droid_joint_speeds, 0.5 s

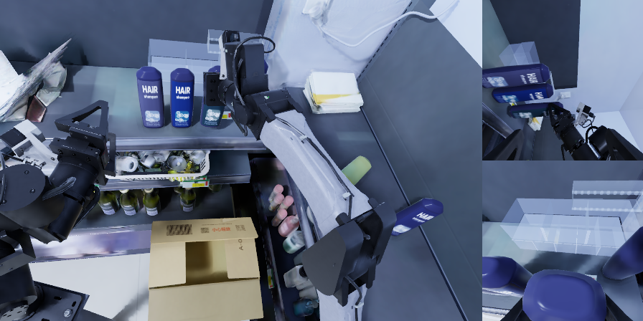R joints 40 128 128 -30 10 7, 508 76 259, 75 41 -52, 46 -89 -4, 56. L joints -46 38 26 16 -48 -84, 270 224 303, 100 6 4, -4 -9 100, 86. Camera -1 2 698, 58 -4 -82, 21 -96 20

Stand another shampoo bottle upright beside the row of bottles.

[0.00, 0.08, 0.10, -0.02, -0.02, -0.02, 0.84, 0.00, 0.00, 0.01, -0.01, 0.00, 0.00, 0.07]
